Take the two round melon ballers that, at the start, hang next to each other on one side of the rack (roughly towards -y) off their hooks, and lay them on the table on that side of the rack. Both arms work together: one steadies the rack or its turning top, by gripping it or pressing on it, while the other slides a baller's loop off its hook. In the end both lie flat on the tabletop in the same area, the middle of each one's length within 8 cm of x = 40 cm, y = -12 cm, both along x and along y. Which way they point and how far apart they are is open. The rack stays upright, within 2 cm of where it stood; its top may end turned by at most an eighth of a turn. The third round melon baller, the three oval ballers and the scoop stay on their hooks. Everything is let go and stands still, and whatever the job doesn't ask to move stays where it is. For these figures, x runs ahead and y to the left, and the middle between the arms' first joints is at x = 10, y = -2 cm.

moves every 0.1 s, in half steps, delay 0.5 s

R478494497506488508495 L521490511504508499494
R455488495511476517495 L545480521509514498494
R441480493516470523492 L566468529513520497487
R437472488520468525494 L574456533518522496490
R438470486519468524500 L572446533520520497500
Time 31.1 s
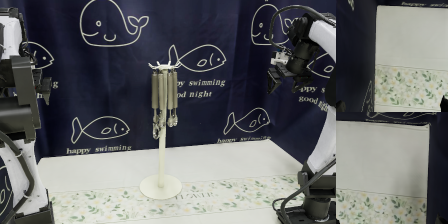C520 R602564475489589544597500524092 L405563432491588546597499522092

R438474486517468522494 L573438531522522495489
R438476486517468522495 L576438529523522494489
R438476486516468523500 L582438527522524493495
R452476484514474517500 L560450518518516494500
R452476484514474517494 L562448517518516494489
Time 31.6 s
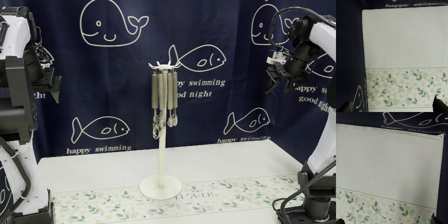C520 R596563474476585546594507534082 L415561436497587549599497511077

R448476485515472519494 L569444517521520494489
R441474483516470520500 L582436517522524493495
R454478483514476517500 L557448511518516494500
R454476480514476517495 L557448508518516494489
R451476480515474519495 L567446508518518494489
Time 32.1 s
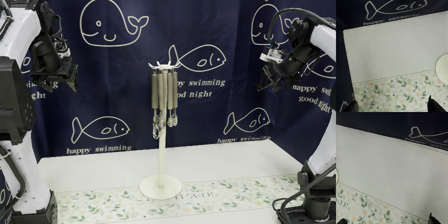C520 R587561473460578547586515549075 L429554440506583556600495496063

R445474479517470522500 L583436508522522493495
R457478481514476517500 L558448505519514495500
R454476478512474519494 L555450502518514496489
R450476478515472519494 L562446502519516495489
R445474475516470520500 L575438502522522495495
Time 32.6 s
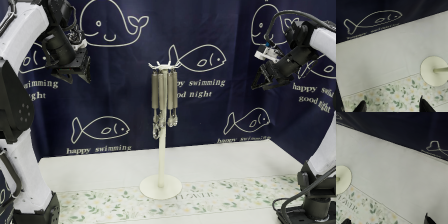C520 R579559472446570546577519561067 L444547442518578560598493480045

R457476475511476517500 L551450500518514496500
R457476475512476519495 L553452499516514495489
R455476475515474519495 L563448499519516495489
R448476470515470522500 L579440496522520493495
R460478473511476517500 L553452496518514494500
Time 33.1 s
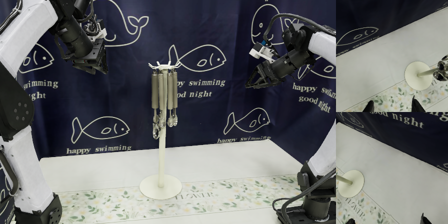C520 R571558471433561542565522572061 L459540442530572563593492465034

R458476472512474519494 L552454495516514495490
R452476472515472522494 L563450493519516495490
R448476467515470522500 L576448493521520494495
R445476459513468523494 L576452493519520492494
R441472457514464527494 L577454495519520492494
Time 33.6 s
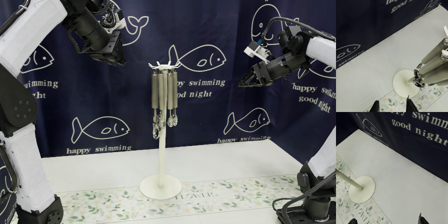C520 R564556469422552536553523581057 L472535442540566564588493453024

R452476462509470524500 L562460494518516494500
R449478458506468523495 L560466496516516495493
R442476456510464525495 L563468496519516495494
R436476451511458530492 L548472496516514495500
R435480447508458529494 L522478495512508499500
